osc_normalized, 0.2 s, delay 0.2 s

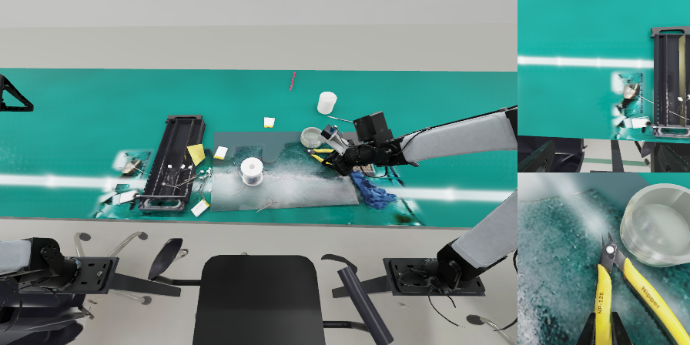R 344 -246 16, 39 48 -79, 78 -63 0, 16. L 274 493 310, 45 -1 -89, -1 -100 0, 95. Camera -67 -29 597, 53 1 -85, 1 -100 -1

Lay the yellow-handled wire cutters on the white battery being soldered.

[-0.019, 0.120, 0.197, -0.002, 0.010, -0.021, 0.99, 0.000, 0.000, 0.000, 0.000, 0.000, 0.000, -1.00]
